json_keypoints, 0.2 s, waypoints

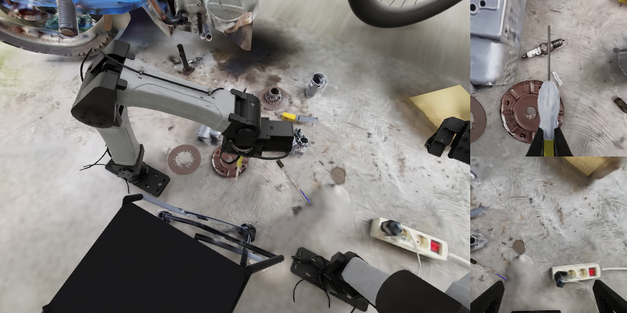R 272 -358 297, 46 -1 -89, -1 -100 1, 95. L 194 49 94, 33 16 -93, 30 -95 -5, 11. Camera -99 -76 700, 38 19 -91, 47 -88 1
{"right": {"points": [217.3, -356.6, 404.3, 272.4, -300.7, 296.9, 271.5, -415.2, 297.9]}, "left": {"points": [154.3, 30.2, 206.0, 198.6, 34.1, 93.5, 189.1, 63.8, 95.1]}}

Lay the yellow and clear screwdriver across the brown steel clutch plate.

{"right": {"points": [217.3, -356.6, 404.3, 272.4, -300.6, 297.0, 271.4, -415.2, 297.9]}, "left": {"points": [124.3, 73.9, 208.5, 163.6, 77.0, 94.7, 156.7, 95.8, 94.6]}}
